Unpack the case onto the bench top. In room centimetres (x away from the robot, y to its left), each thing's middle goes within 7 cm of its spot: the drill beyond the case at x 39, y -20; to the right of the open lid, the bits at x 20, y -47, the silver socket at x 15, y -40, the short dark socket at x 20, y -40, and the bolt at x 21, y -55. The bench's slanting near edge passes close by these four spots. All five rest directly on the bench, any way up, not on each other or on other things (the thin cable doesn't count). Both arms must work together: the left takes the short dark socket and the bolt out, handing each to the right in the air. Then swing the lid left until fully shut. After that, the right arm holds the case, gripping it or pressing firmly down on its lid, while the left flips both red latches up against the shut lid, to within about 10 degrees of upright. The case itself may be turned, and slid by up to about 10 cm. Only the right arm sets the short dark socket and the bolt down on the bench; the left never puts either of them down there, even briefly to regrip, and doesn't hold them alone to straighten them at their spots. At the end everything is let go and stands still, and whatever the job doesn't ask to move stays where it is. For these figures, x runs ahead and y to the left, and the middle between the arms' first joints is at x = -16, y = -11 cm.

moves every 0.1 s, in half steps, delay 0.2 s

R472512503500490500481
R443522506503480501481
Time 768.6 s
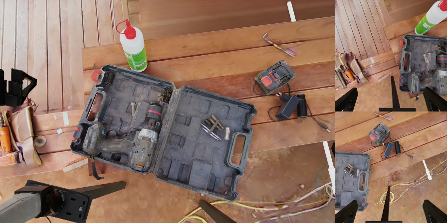C575 R593614262510587549598501479095 L419615298510588547598499481095

R420528505504472501490
R436514504508480499500
R437508508510480499500
R435512513510480499500
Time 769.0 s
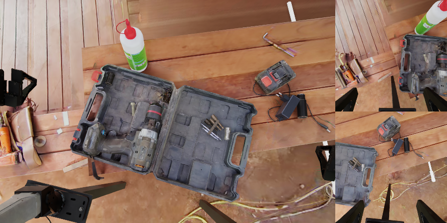C575 R582620262502588548600502492076 L419615298510588547598499481095

R422522513509476501500
R441514511509482501500
R442512511511482501500
R435512515511480501500
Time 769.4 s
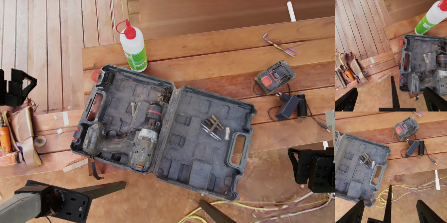C575 R571624263495587548600503506076 L419615298510588547598499481095

R422520513511476501500
R439512512509482501500
R441512513509484503500
R435512515511482503500
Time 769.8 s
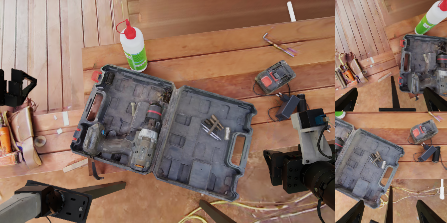C575 R559629263487587548598503521076 L419615298510588547598499481095

R422520513511476503500
R439514512511482503500
R440510516511482503500
R432510518511480503500
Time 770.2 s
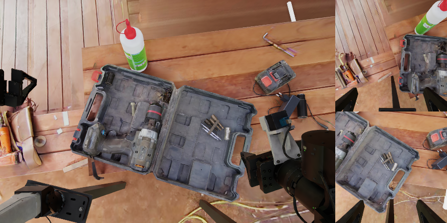C575 R548634264480586547594503533076 L419615298510588547598499481095

R419518516511474503500
R434518516508480504500
R436520517508480504500
R428520519509478503500
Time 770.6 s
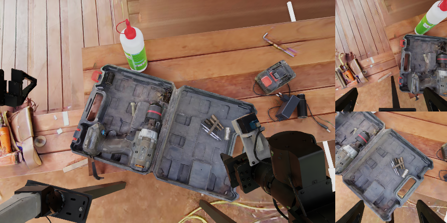C575 R537637265474585546589502546076 L419615298510588547598499481095

R415526517509472503500
R434518516508478504500
R434516516508476504500
R427516516510472505500
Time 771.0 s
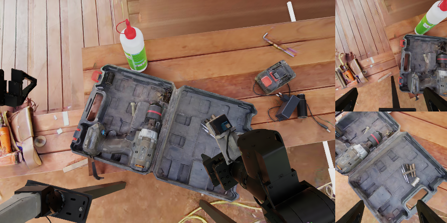C575 R527642266468584544583502556076 L419615298510588547598499481095

R413524512509464503500
R408532509508462504500
R407530512508460506500
R404530511509460508500
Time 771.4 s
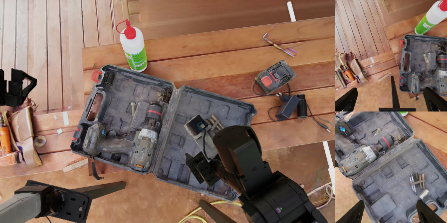C575 R517647268463583541574500567076 L419615298510588547598499481095

R429516509507470508500
R426516505507468508500
R422520505509466508500
R411526504509462508500
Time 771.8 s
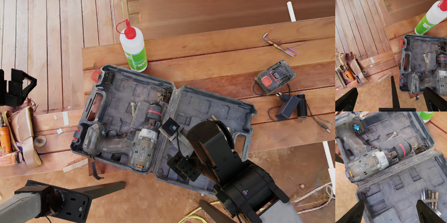C575 R506652269456582536563500577076 L419615298510588547598499481095

R405528506509456508500
R402524509509454510500
R411510512510458511500
R410508509510456511500
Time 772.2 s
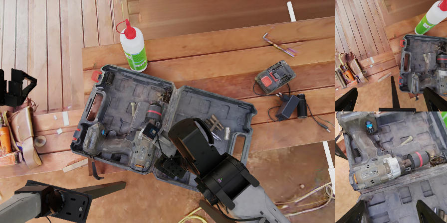C575 R495661269451583527548499588076 L419615298510588547598499481095

R414506507510456511500
R417508504510458511500
R437502500508468510500
R447498499505472509500
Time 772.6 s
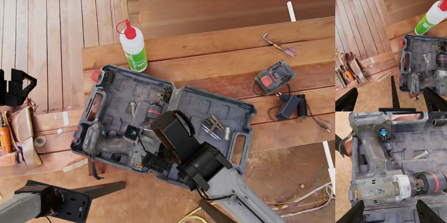C575 R485666271446582520531498595076 L419615298510588547598499481095

R449494500505474509500
R449498500505476509500
R454502496503478508500
R460502494503480508500
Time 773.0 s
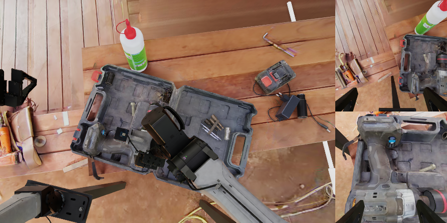C575 R479668272443580516522496598076 L419615298510588547598499481095

R461498496503482508500
R463496497503482508500
R463496495503482508500
R465496495500482506500
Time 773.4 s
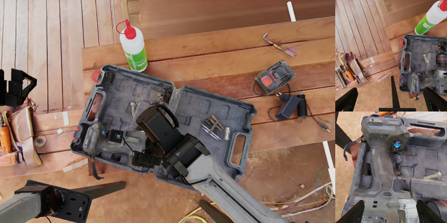C575 R476670272442580513515496599076 L419615298510588547598499481095

R471496495500486506500
R475492494500490506500
R482494491499492504500
R482492491499492504500
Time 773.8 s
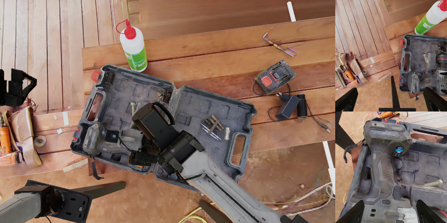C575 R474671272440580511511495599076 L419615298510588547598499481095

R482494491499492504500
R483494493497494505500
R485494494497494505500
R491496497
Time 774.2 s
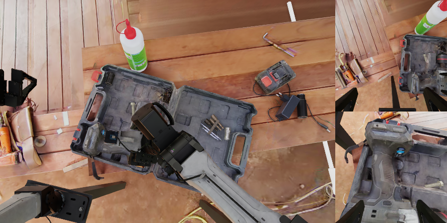C575 R473670272440579510510495599076 L419615298510588547598499481095

R497498497
hold
hold
hold
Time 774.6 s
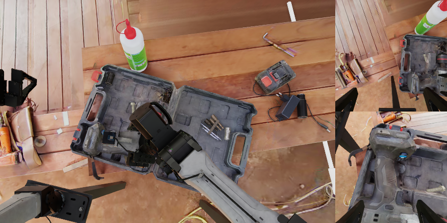C575 R472670271438578508508496600076 L419615298510588547598499481095

hold
R483522499499498496500
R470538497496496495500
R461550496496496493500
R475538496496498493500
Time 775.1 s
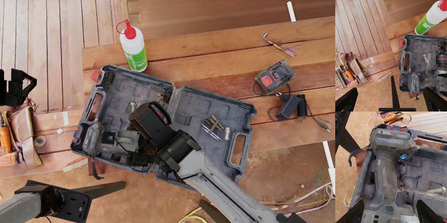C575 R469672271438579507506496600076 L419615298510588547598499481095

R480526502
R484516508499502498500
R484518509
R485522507499502496500
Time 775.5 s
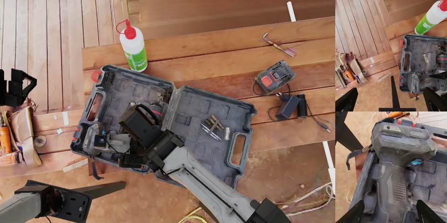C575 R465678270440580503503499600076 L419615298510588547598499481095

R489520506
R489514506
R491514505499502498500
R489514506
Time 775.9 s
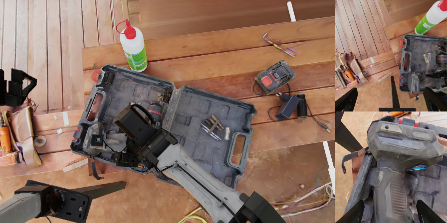C575 R463681270441581501502500600076 L419615298510588547598499481095

R490516508499502498500
R493512504
R497506505
R501504504
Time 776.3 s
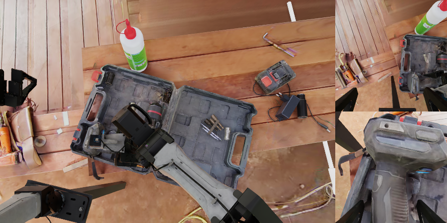C575 R461683270442581500501500600076 L419615298510588547598499481095

R501504504
R501504504
R501504504
R501504504
R501504504
R501502502
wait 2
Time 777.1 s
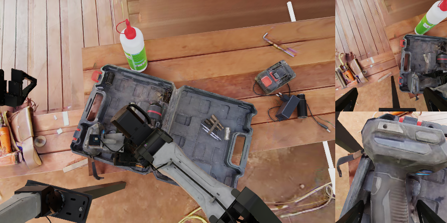C575 R461683270442581501502501600076 L419615298510588547598499481095

R501502502501500497460
R501502502501500497460
R500500506504500499472
R501500508504502499472
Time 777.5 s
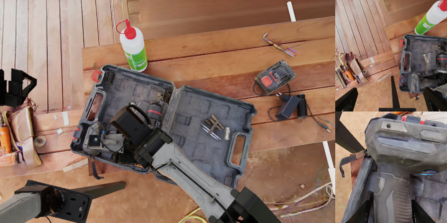C575 R461683269442581499502502600059 L419615298510588547598499481095

R501500508504500499472
R501470508
R501440508
R500394506
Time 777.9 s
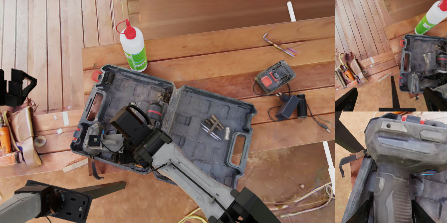C575 R461683269442582499502502600059 L419615298510588547598499481095

R500346506
R497350505505500509490
R487362506508498518490
R478378509511498526490
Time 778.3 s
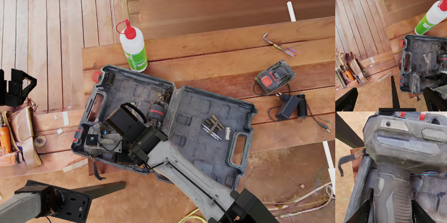C575 R464680269452588497504505600059 L419615298510588547598499481095

R478382509513498525490
R478382509513498525490
R478382509513498525490
R478386509513498525490
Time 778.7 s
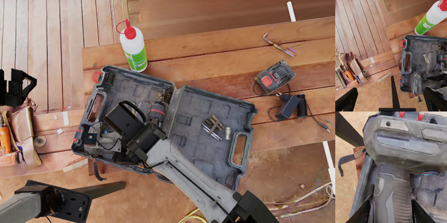C575 R464679268453588497504506600059 L419615298510588547598499481095

R477392512513498527490
R477398512513498527490
R477410512513496525490
R477430512511498522490
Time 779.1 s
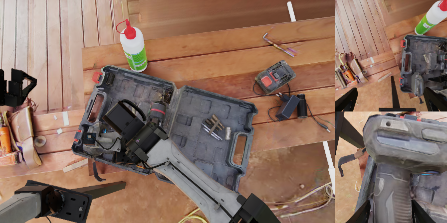C575 R464674268451587497504506600059 L419615298510588547598499481095

R482458508509498514490
R487486506504498507490
R491506505
R493512504
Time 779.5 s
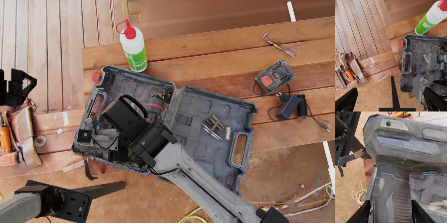C575 R462664269444583500503502600059 L419615298510588547598499481095

R493512504
R495512504
R495512504
R495512504
R496512501
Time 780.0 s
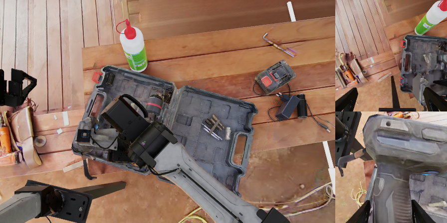C575 R461663270443582501503501600059 L419615298510588547598499481095

R498514501
R500514500
R501514502
R502510499
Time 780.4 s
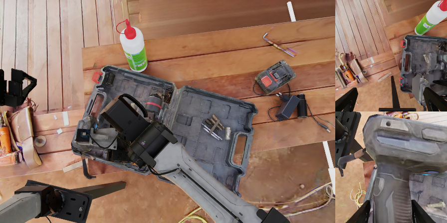C575 R461664270443582501503501600059 L419615298510588547598499481095

R502506499
hold
hold
hold
